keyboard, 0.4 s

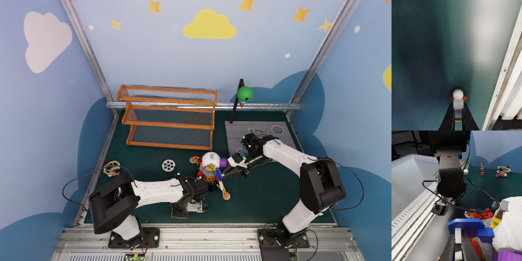R 133 698 339, -87 34 -36, -38 0 92, 6. L -56 855 244, -11 99 1, -2 1 -100, 10. Camera 882, 2 77 64, 100 -2 0

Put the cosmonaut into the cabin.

R> x6 L> d23 r40 w19 i11 q13 l11 x10
